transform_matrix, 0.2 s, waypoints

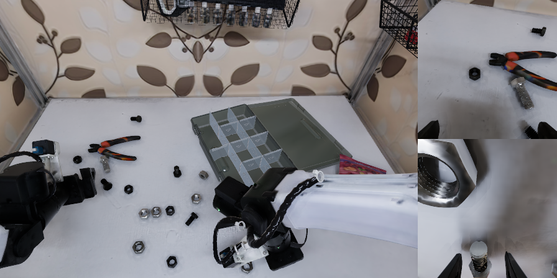R 196 -176 22, 11 -35 -93, 97 25 2, 42. L 363 313 62, 85 11 -52, 15 -99 5, 94. Camera 10 -13 571, 68 -2 -74, -3 -100 0
right matrix: -0.226 0.968 0.109 0.196 0.903 0.250 -0.349 -0.176 -0.365 0.019 -0.931 0.022; gripper: 0.042
left matrix: 0.504 0.154 0.850 0.363 0.118 -0.987 0.109 0.313 0.855 0.046 -0.516 0.062; gripper: 0.094

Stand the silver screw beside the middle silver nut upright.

right matrix: -0.237 0.968 0.087 0.193 0.898 0.252 -0.362 -0.177 -0.372 -0.008 -0.928 0.016; gripper: 0.041
left matrix: 0.504 0.154 0.850 0.363 0.118 -0.987 0.109 0.313 0.856 0.046 -0.516 0.062
